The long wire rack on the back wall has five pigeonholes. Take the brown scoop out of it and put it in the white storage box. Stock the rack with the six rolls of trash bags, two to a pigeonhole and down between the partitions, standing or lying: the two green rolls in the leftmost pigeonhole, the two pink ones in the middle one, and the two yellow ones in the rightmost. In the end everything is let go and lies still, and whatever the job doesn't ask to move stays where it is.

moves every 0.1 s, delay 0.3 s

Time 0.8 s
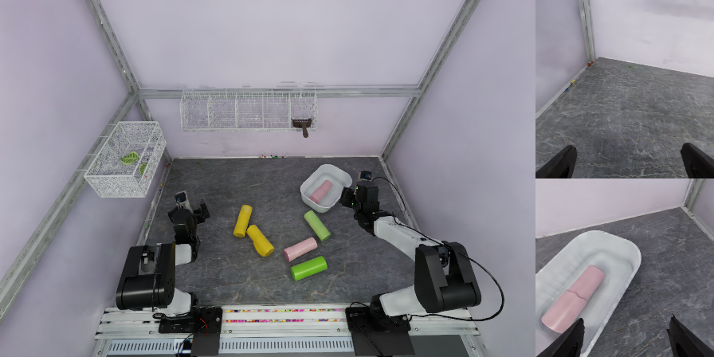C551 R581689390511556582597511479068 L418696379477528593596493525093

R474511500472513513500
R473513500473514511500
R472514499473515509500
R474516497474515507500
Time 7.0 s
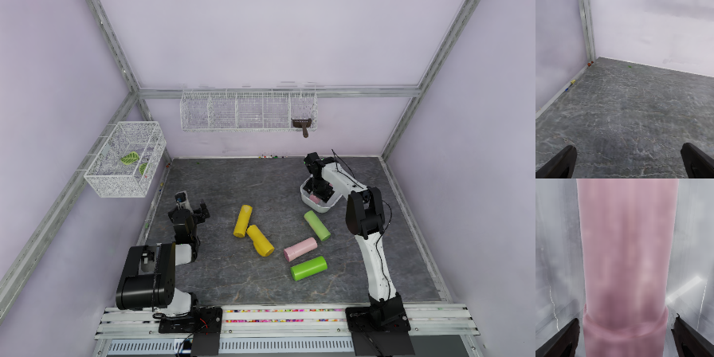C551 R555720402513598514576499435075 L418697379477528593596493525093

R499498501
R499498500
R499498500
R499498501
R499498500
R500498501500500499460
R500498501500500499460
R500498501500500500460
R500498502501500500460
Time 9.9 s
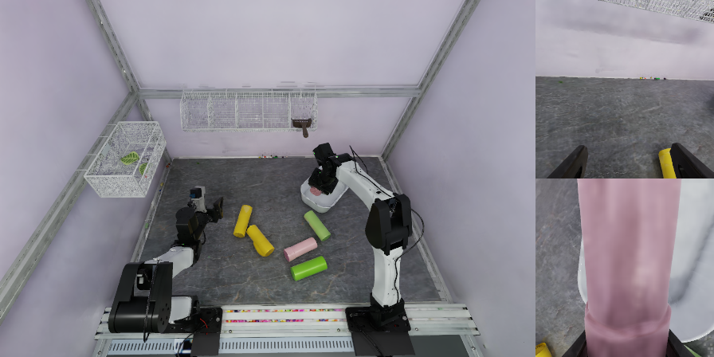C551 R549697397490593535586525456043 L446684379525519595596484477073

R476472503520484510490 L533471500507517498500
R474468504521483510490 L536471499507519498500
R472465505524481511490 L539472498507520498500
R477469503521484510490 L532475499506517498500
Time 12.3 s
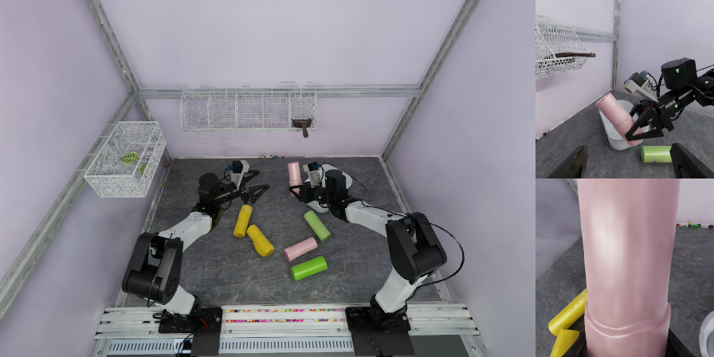C551 R522683391426536557568539562043 L494655378590498544544491411073

R482474487527486505490 L502498500
R484474486526487505490
R484476486525487505490
R488480487520490504490
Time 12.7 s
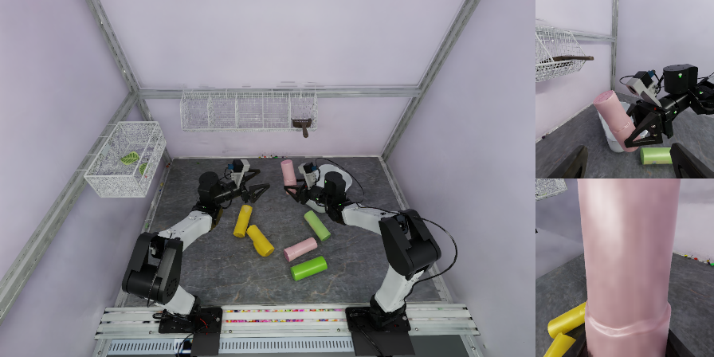C551 R516678390418521553557524579043 L495654378590497543543492410073

R489481487519491504490
R489481486519491504490
R488482486520491504490
R488483485520490503490
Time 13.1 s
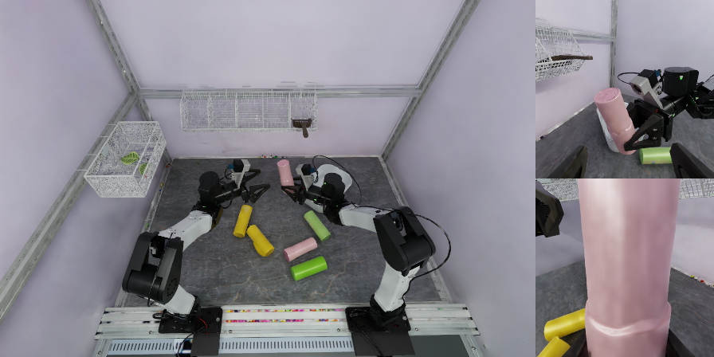C551 R513676390413512548550512586043 L495654378590497543542492410073

R490484486517492503490
R493483488514493503490
R495484490511495503490
R496485491509496503490
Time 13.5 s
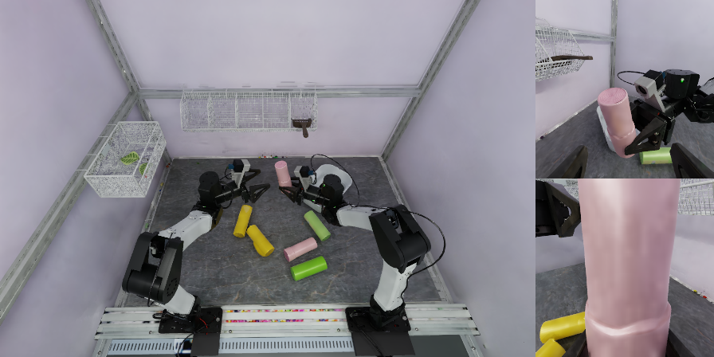C551 R510674388410506544544501590043 L495654378590497543542492410073

R496486491508496503490
R496487491508496503490
R497488492507497503490
R499492494505498502490
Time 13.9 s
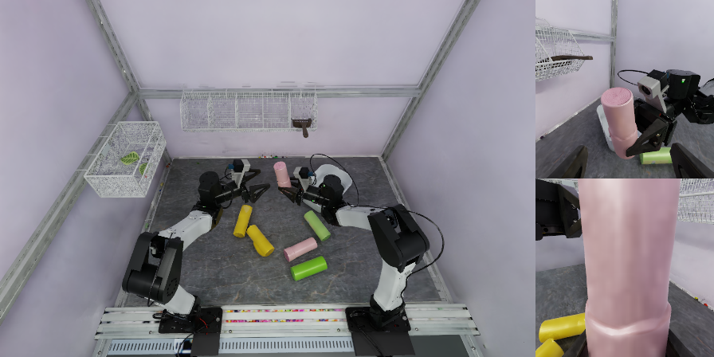C551 R509673388410504543543499590043 L495654378590497543542492410073

R500496497503499501490
R501499498
hold
hold
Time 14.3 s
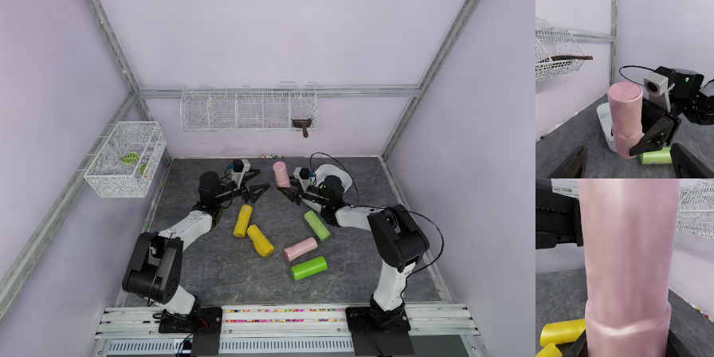C551 R508670386408499540540494592043 L495654378590497543542492410073

hold
hold
hold
L509500504
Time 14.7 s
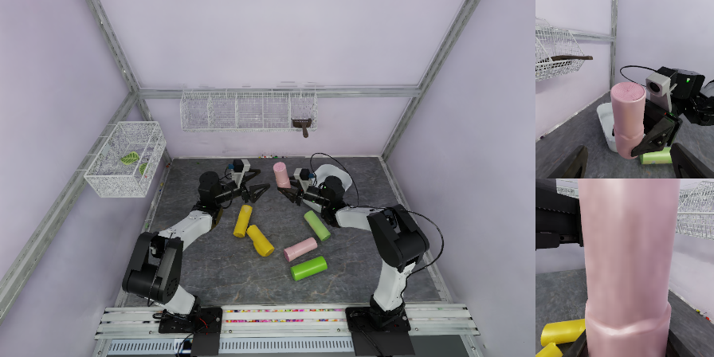C551 R508670385408499539539493592043 L495654378590497543542492410073

L518500508499500499500
L530499514
L536499518
L529498517498497499500
L521499515498497499500
L514500513498496500500
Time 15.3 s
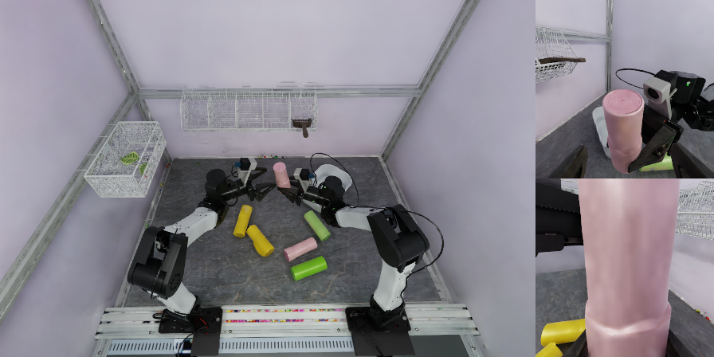C551 R508670385408499539539493592043 L504653380592497539539492408073

L508501511498496500500
L503502508498497500500
L501503504
L500504503
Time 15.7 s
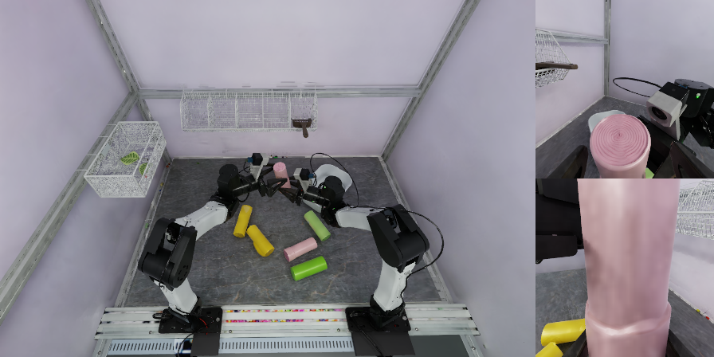C551 R508671385408499539539494592043 L510652383592496540539491408073

L500503503499498500460
R500498500 L499503503499498500460
R500498500 L500503502499498500460
R500498501 L501502500499500500461
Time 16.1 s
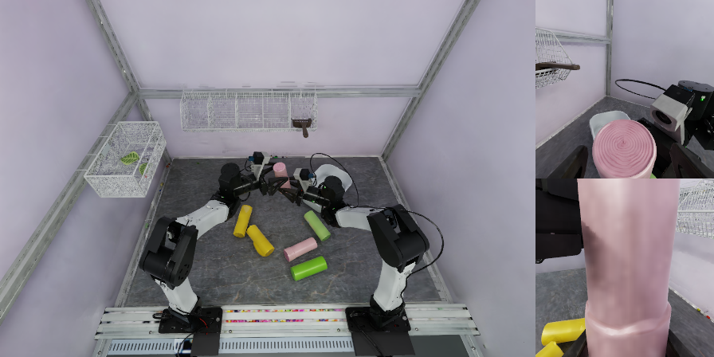C551 R508671385408499539539494592043 L510652384591497541540491409055

R500498501 L501502500499500500462
R500498502 L501502500499500500462
R500498501 L501502500
R501498501500501501526 L501502500
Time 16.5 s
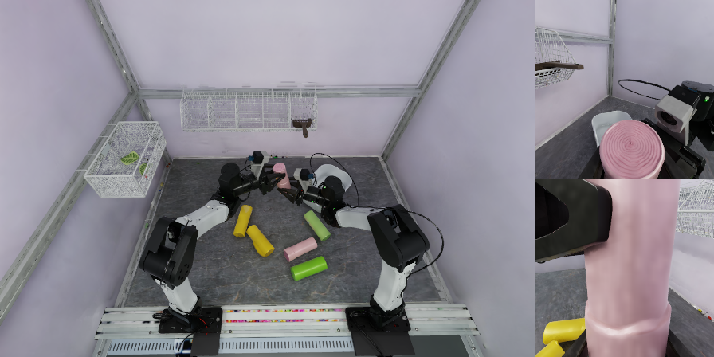C551 R508671385408499538538494592043 L510652385591497542542491410039

R500498501501501501526
R500497501501501501524
L498497500
L496493500
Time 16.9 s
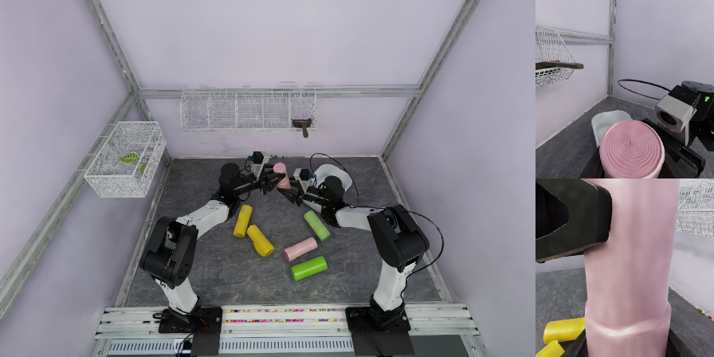C551 R508671385408499539539494592056 L510653385591497542541490410039

R499502499 L497492499503500499490
R499502499 L498492498503500499490
R509503495 L493491500503500499490
R519503491 L488489503503500499490
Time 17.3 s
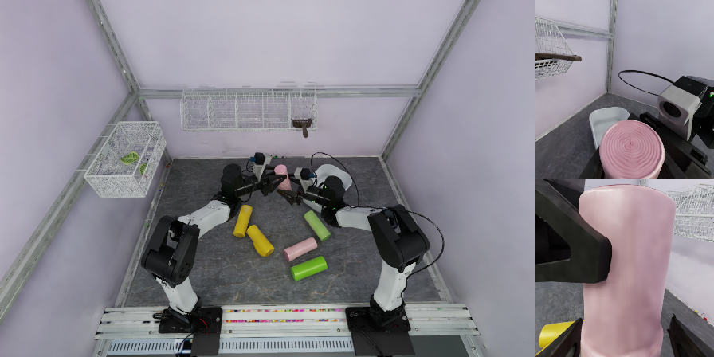C551 R509670386408498540540493591069 L511655385591499542541488410039

R533501489497502499481 L481484508503498500490
R542497490495505500481 L475479513504495500490
R536496494495505500489 L480478510504496500490
R523496503491508499500 L483470513505491499490
R512499512485512498500 L484465517505486500490
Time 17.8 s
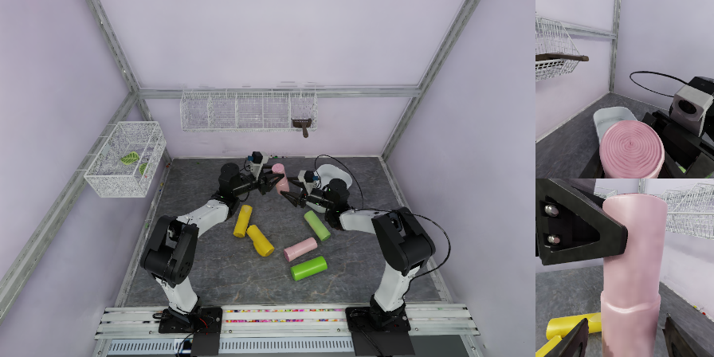C551 R516669383409498542542493590050 L507655388589499545545488411039

R510499520481516497500 L481460523506480500490
R511494526480521497500 L478458527506476501490
R510491529481522497500 L476459529506474501490
R510494528480523496500 L477462530505474502490
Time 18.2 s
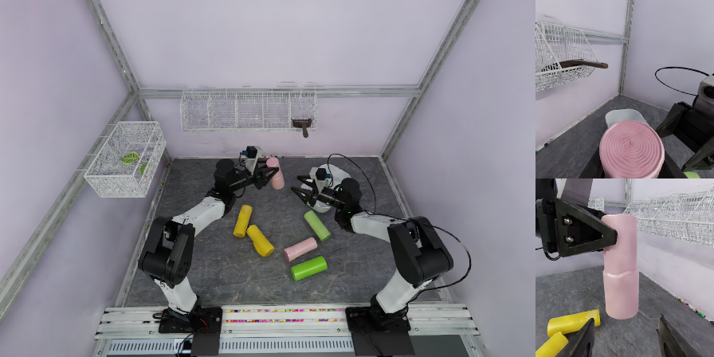C551 R521665383413500549549498587050 L504651392586499552551488415039

R512498529479524495500 L477464530504474503490
R514500528479525494500 L477465529503474503490
R515499527480526493500 L478466528503474503490
R516499526481526492500 L478470528502473503490
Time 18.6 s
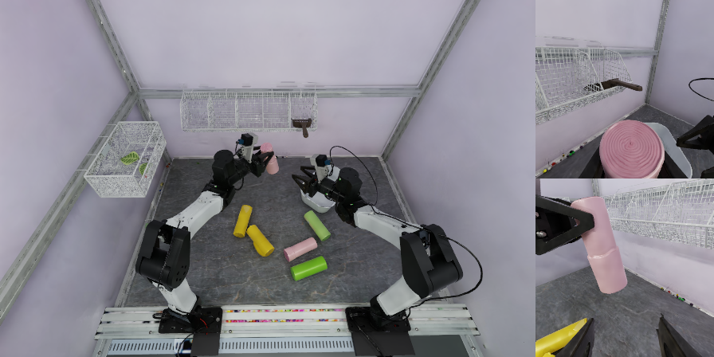C551 R523658390424508565565508575050 L497641401571496570570492429039

R516498526482526492500 L477474530501473504490
R517501526482526491500 L478480532499473504490
R516508527482526489500 L477485534498473505490
R516517526481525488500 L478488531497474505490
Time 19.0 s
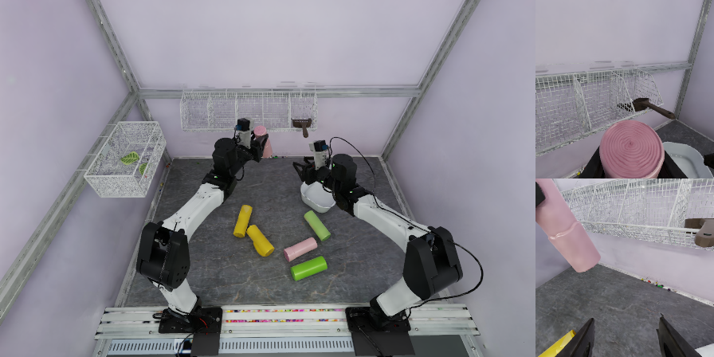C551 R526651398442521579581514557050 L492628409552493585585495448039

R514524519483519489500 L483494523497480505490
R515521519484520489500 L484494519497482505490
R515516520485521488500 L486493518497483505490
R512511520488519489500 L489494515498487504490
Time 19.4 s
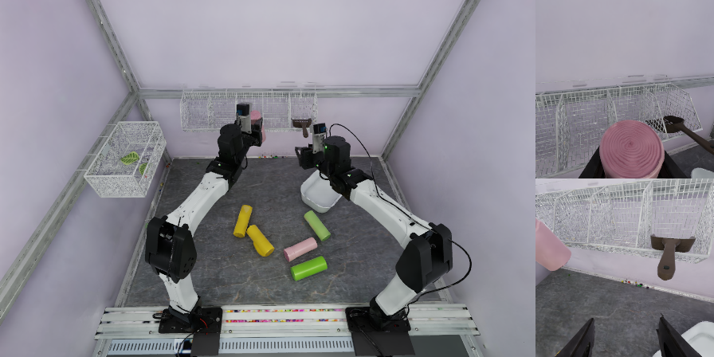C551 R529643406464532588593513533050 L485619419527493596596497473039

R511514514490516490500 L493498510498491504490
R512520509490513490500 L495503506498494503490
R510521509490511491500 L498502505498496503490
R507518509492509492500 L500500505499497503490
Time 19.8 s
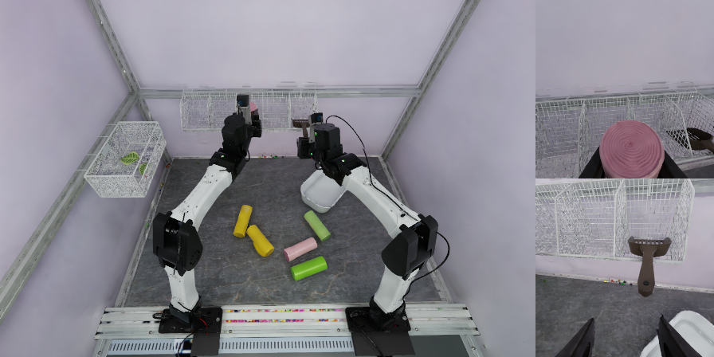C551 R531640411480539590598509518050 L482616423515494599599498485039

R506516509492508492500 L501498505500497503490
R505516507493507493500 L501498504500498502490
R503517506494505495500 L502500503
R502520503494503496500 L502501502
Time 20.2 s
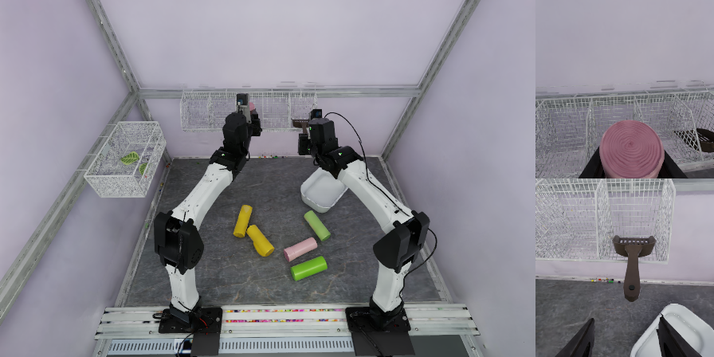C551 R533639413491544589600504508050 L481617424511496599599499489039

R501520503495502496500 L502501502
R500518504495502497500 L503501502
R499517505496501497500 L503500502
R499515504496501498500 L502500501
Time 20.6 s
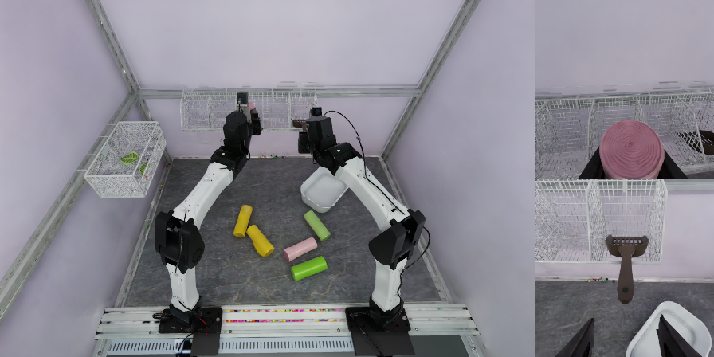C551 R534639414496546589600502504050 L480616424509496600600499491039

R499510502
R500503500
R500497500
R500496500
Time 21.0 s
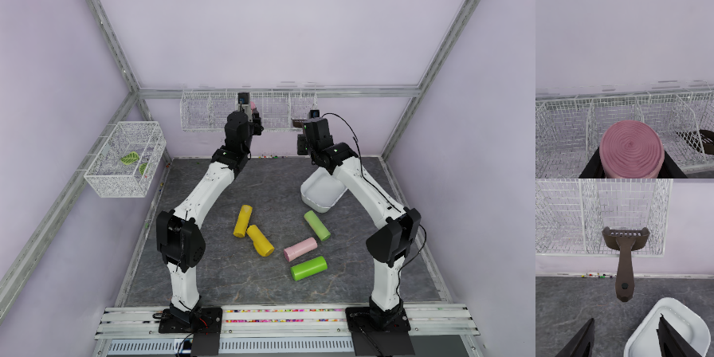C551 R534644415498550587600499503050 L481617425509496599600501491039

R500497500
hold
hold
R500499503 L500499506
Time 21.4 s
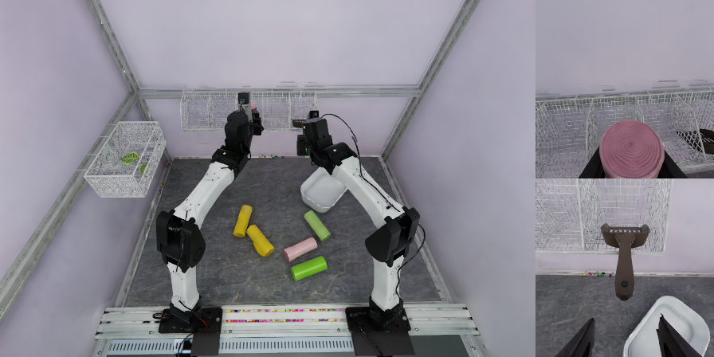C551 R534644415498550587600499503050 L481617425509496599600501491039

R499499505 L500500512501501499490
R499500511 L501502526503502498490
R499503515 L502506537503503497490
R501507514 L500507535503503497490
R501510516 L497509536502504496490
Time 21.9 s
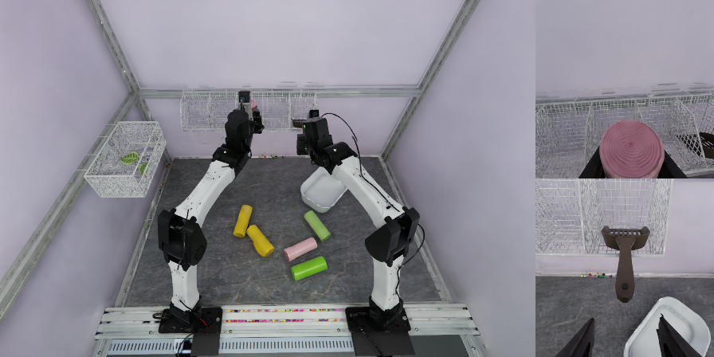C551 R534643415498549587600500503050 L482615426509495599600500491039

R502509519 L498509536502505495490
R503507521 L499504535502506494490
R505509520 L500515531498507495490
R505512517497499498500 L500526526494507497490
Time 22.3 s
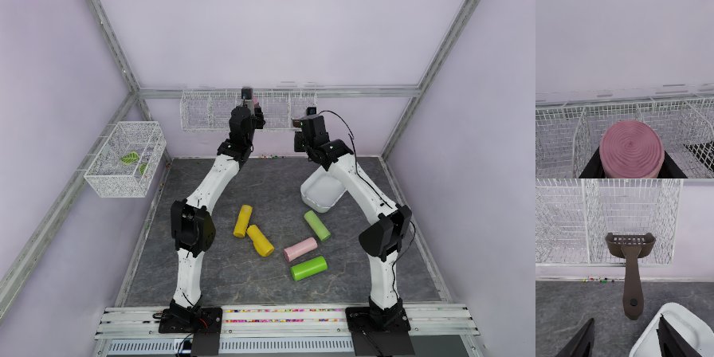C551 R532643419498548588600500503050 L483619438510493599599500490039

R504511514497498497500 L501530522493507498490
R503511511497498497500 L501526517493506498490
R504510509497498498500 L500522514494505498490
R504510507497498498500 L499518512495504498490
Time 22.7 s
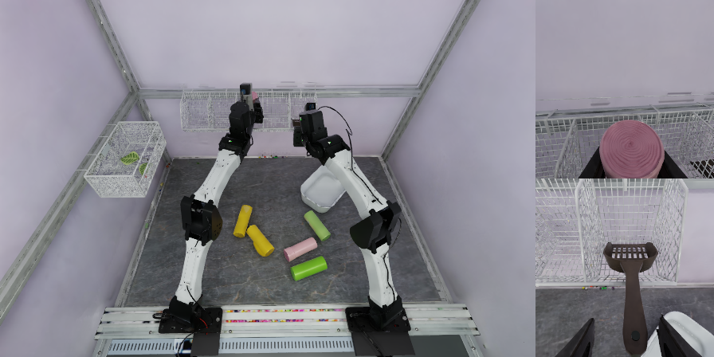C551 R532643425498547588600501502050 L483621448514491599599496485039

R505510506497498498500 L499515510496503497490
R504510506497498498500 L498515509497503498490
R504509506498499498500 L499516508496503498490
R504509506498499498500 L499515508497503498490
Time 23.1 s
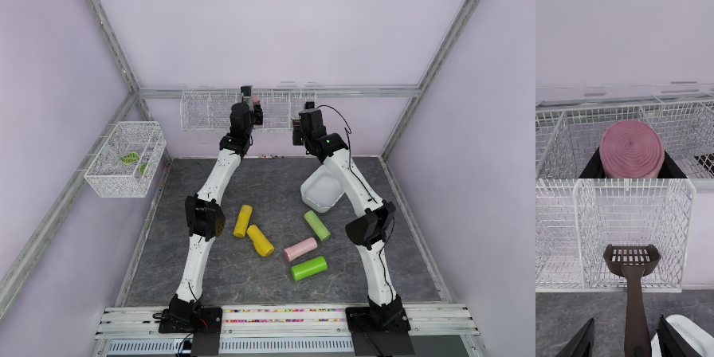C551 R531643427498547588600501502050 L483627452517495598598495483039

R504509504497499498500 L499515508498503498490
R504508504498499498500 L499515508498503498490
R505508504498499498500 L499513507498502498490
R505510503497499498500 L499511506498502498490
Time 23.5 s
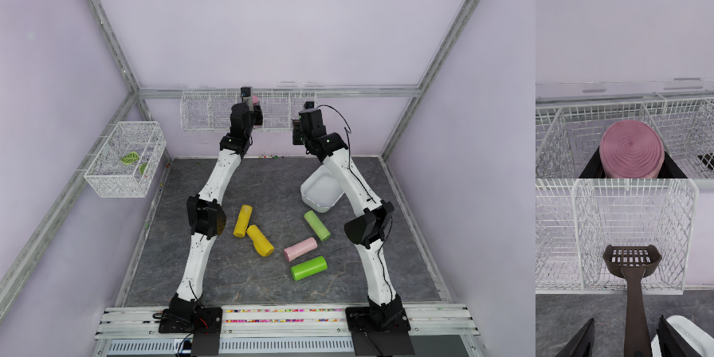C551 R531643428498547588600501502050 L483629453518497598598495482039

R504508503498499499460 L499509505499502498514
R502506502498499499460 L499506503499502498513
R500506501499499499468 L499505503499502498512
R499505500499499499481 L499505503499502498500
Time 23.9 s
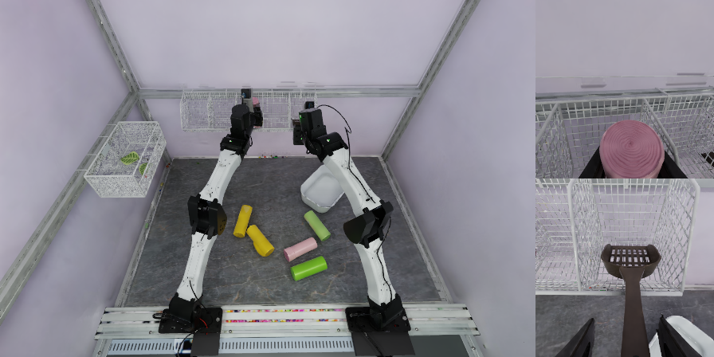C551 R532644429498548588600500502041 L483631454518498598598495482039

R499505500499499499481 L498506503
R500504497498499499481 L497507503
R501504497 L496508504
R501504497 L497508503
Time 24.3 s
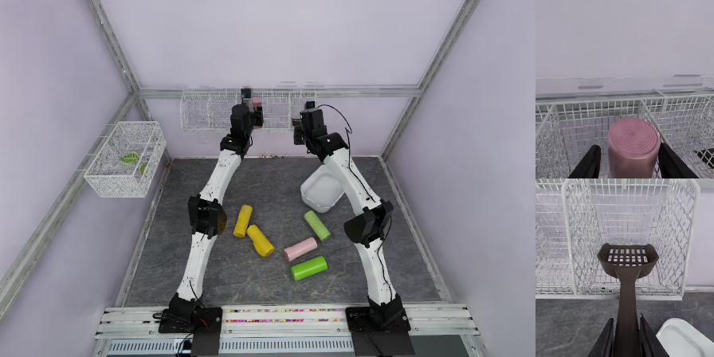C551 R533645430498547588600500503019 L484630454520497598598493480051

R501504496 L499509503
R501504496 L501508502
R501504497 L501508502
R501504497 L501507502
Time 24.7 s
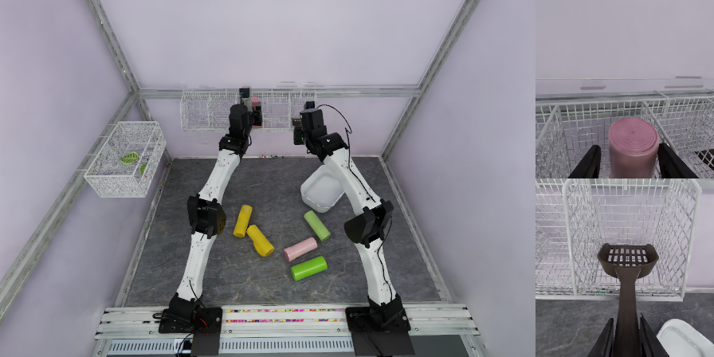C551 R532645430498547588600500503019 L483630455520497598598492480051

R501504497 L501505501
R501503497 L501503500
R501502498
R501502498
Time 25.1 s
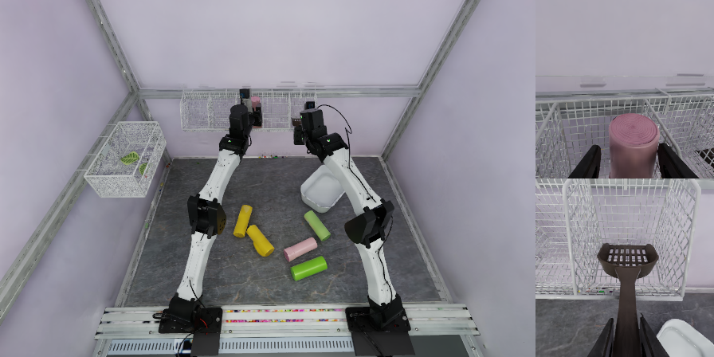C551 R532645430498547588600500503019 L483632455520497598598492480051

R501502498 L500498499
R500502499 L500497499
R500503500 L500497499
R500502500 L500497499
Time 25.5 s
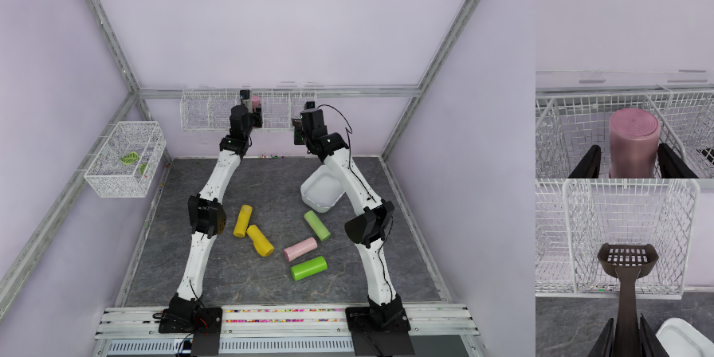C551 R533644430497547588600499503019 L483633455520498598598492480051

R500502500 L500497499
R500502500 L500497498
R500502501 L500497499
R500502501 L500497499
R500502501 L500497499
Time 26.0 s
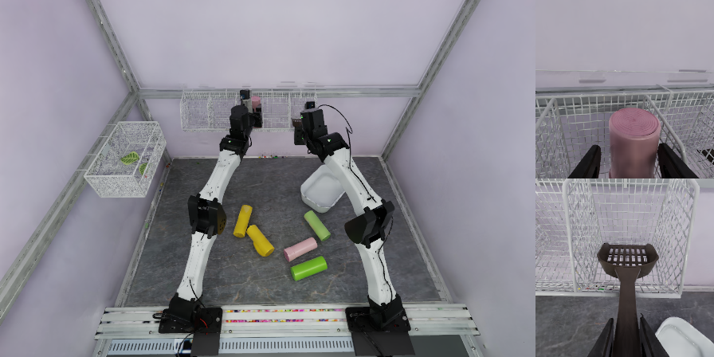C551 R533644429498548588600499503019 L483633455520498598598492480051

R499502501 L500497499
R499488497502500500490 L500494497
R499473492505501500490 L500490495502500499500
R499473493506500501490 L500490495
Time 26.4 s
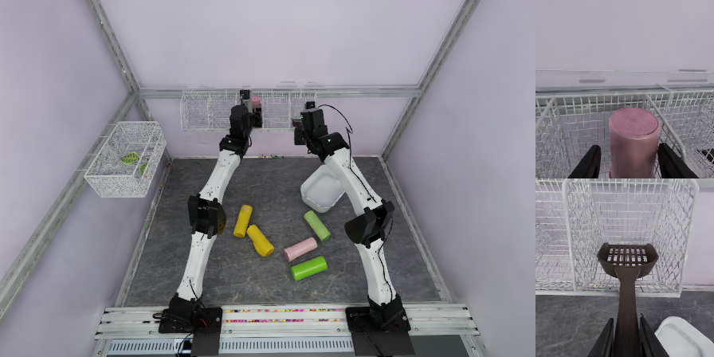C551 R533644429498548588600499503019 L483633455520499598598492480051

R498459490511501502490 L499480490503500499500
R498444485516501503490 L497463483506500499500
R499432473517501503490 L496453476507500498500
R499424464518500503490 L495448470508500498500
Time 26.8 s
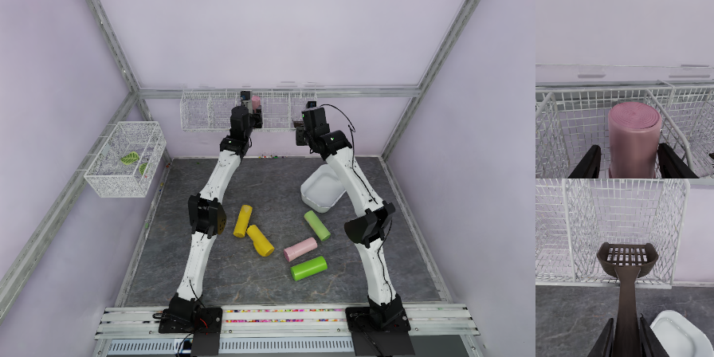C551 R534644427498551586600498503019 L483635456520500598598492480051

R497430470518500505490 L497451474509500498500
R497432471518500505490 L497452475509500498500
R499438482518501506490 L498462481508500498500
R501438477519502507490 L497473475505500499500
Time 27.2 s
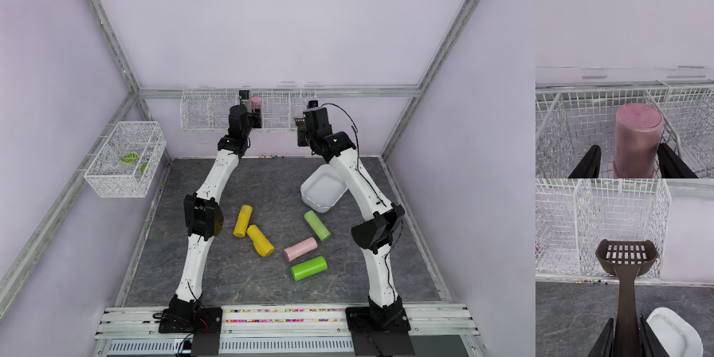C551 R534637418499549587600494504019 L482630451520501598598492480051

R503436468519502508490 L496476469504500499500
R503432459520502509490 L494472461504500499500
R501428471522502510490 L495463468507500498500
R502433483522503511490 L497462475509500498500
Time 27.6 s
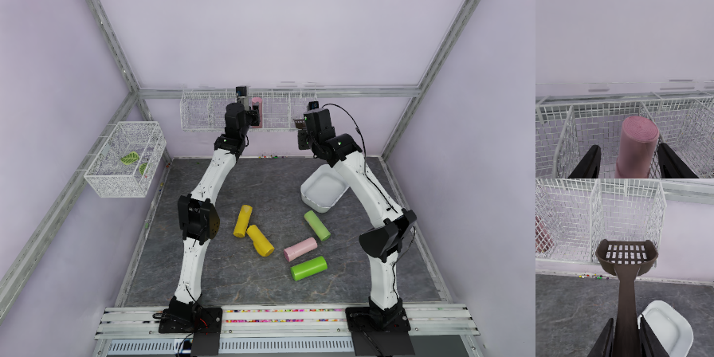C551 R534635412499550587600492506019 L481627447520500598598492480051

R503445482520504511490 L498468477508500498500
R504457472518504510490 L498482475504500499500
R503457460517503510490 L498485471
R502446468520503513490 L499479473504500499500
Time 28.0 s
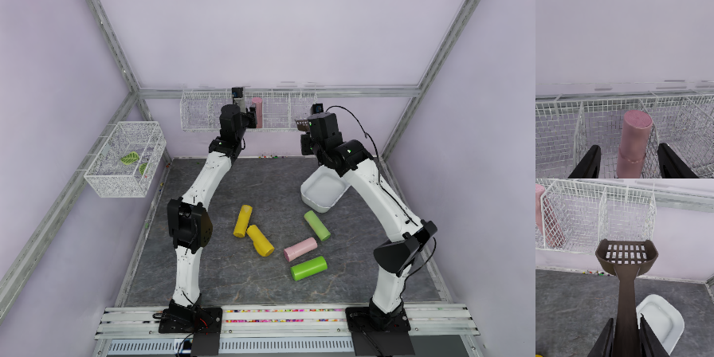C551 R535628401499546589599491506019 L478622440520498598598492480051

R507453477519508515490 L499474475506500498500
R512471485515512516490 L498473478506499498500
R512488487510514515490 L498480480505499499500
R510496497508516515490 L499483484504499499500
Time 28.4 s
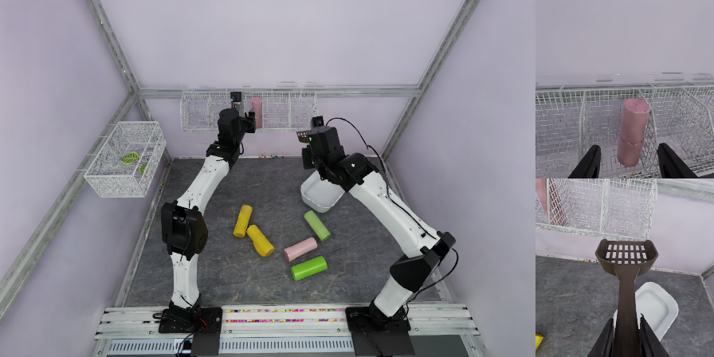C551 R536630389499546589599489507019 L478623434520501598598492480051

R511497506508517515490 L500484487504500499500
R512501512508519515490 L500484489504500499500
R508496513509516513490 L500484490504500499500
R507503516507516512490 L500484490504500499500
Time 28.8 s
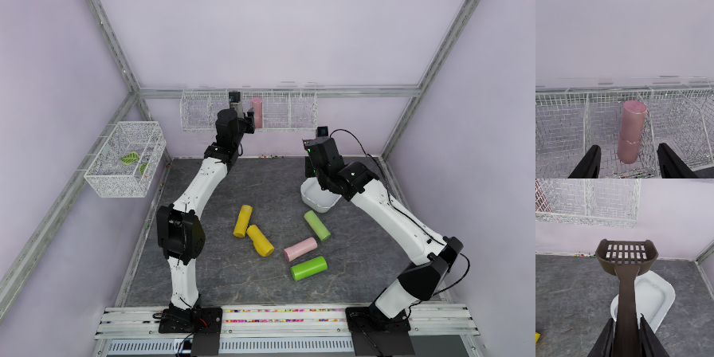C551 R539638385508551586600491496019 L477621432520500598598492481051

R509509519507518511490 L500484490504500499500
R512515521506520510490 L501485491504500499500
R510508519507517509490 L501487493504500499500
R509509519508517509490 L500494497
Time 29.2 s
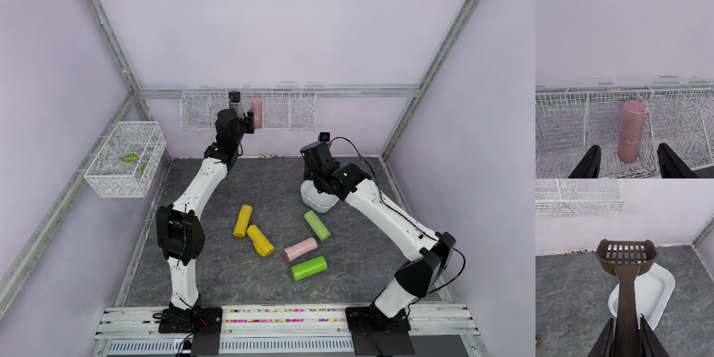C551 R541645386515555582599495486019 L477621431520500598598492481051

R510510520509518508490
R511515522509520508490 L500505503
R508511521509517507490 L500505503
R509512521510518506490 L500505502
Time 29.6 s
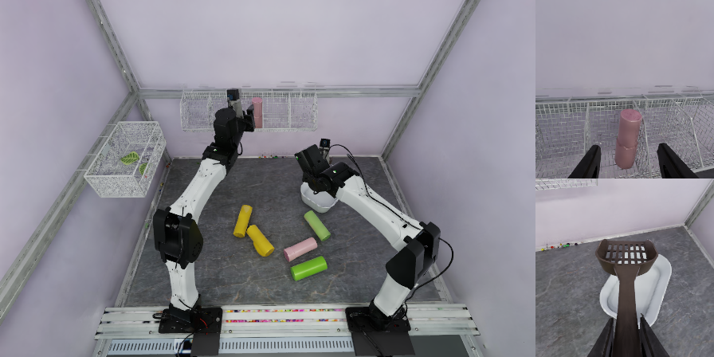C551 R544656389525560576596494473019 L477616429520495598598492480051

R509512521511518506490 L500505502
R510514523511520505490 L500504502
R508509522512517505490 L500504502
R507504522513516504490 L500504502
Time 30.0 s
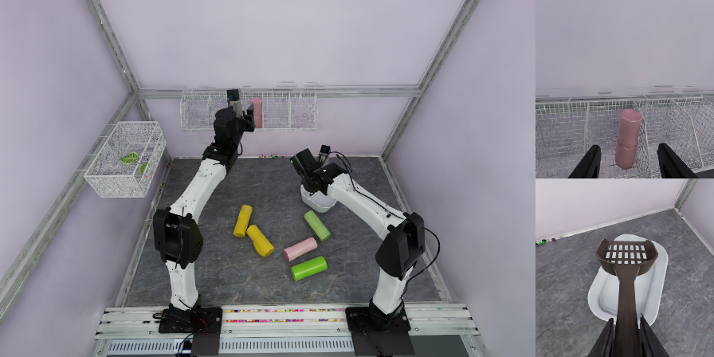C551 R548669391537564567590492458019 L477616429520495598598492480051

R505495522515514505490 L501504502
R504492523516513504490 L501504502
R503491523516511504490 L501504502
R502490522515510503490 L500504502
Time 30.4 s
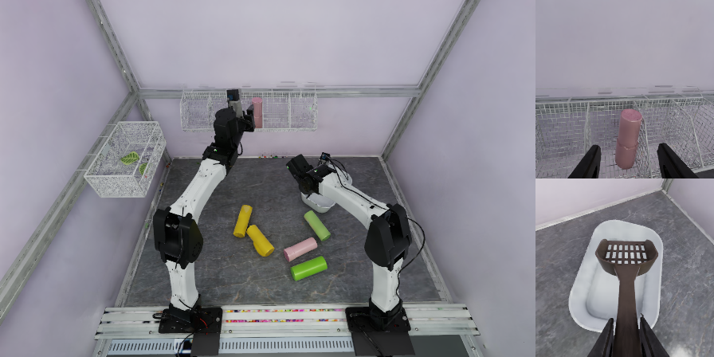C551 R551680393546566559584489447019 L477616429520495598598492480051

R501487521515509503490 L500504502
R500486521515508503490 L501504502
R500486520515507503490 L501504502
R500486520515507503490 L501504502
